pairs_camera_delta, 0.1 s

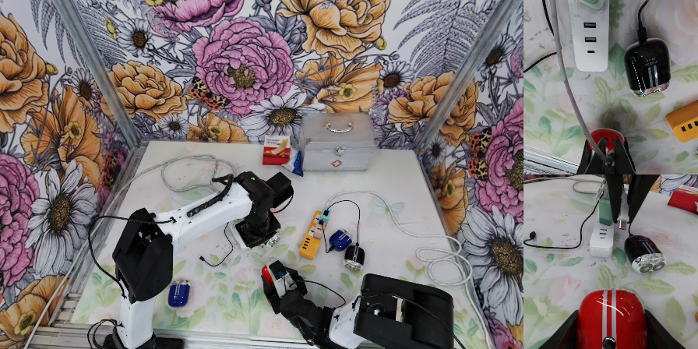R 32 279 789, -45 -38 81, 85 -46 26, 57. L -5 186 784, 5 63 77, 87 -41 28, 8. Camera 836, -1 -62 -78

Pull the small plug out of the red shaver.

R: position x=+0 y=+0 z=+0 rotation rx=+0.1 ry=-0.1 rz=+0.1 grip=-13 | L: position x=+0 y=+0 z=+0 grip=-8
